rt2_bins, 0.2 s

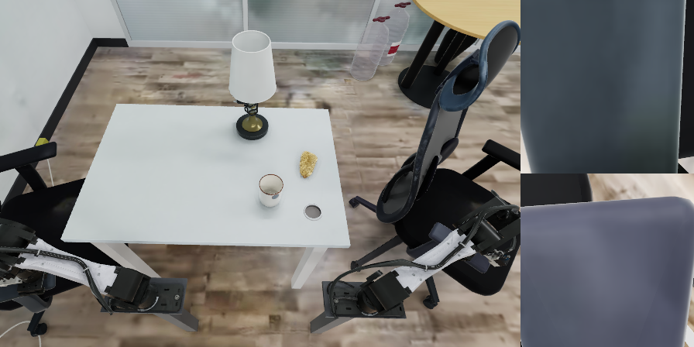R 209 -759 -157, -15 -18 -97, -71 70 -2, 67. L 72 737 -163, -4 25 -97, 97 22 2, 68. Camera -155 3 883, 55 -1 -83, 2 -100 2

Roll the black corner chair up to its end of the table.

0 134 132 128 128 128 122 185 135 132 128 128 128 122 178
